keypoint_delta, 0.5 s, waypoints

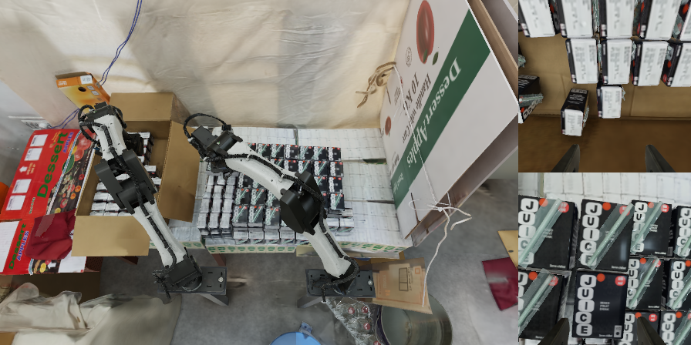R -92 848 481, 6 91 42, 100 -8 1, 54. L -424 892 523, 6 100 5, -3 -5 100, 52. Camera 1041, 0 88 47, 100 0 0

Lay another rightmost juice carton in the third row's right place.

R500500500504500500495500500 L509556507489506487488496478
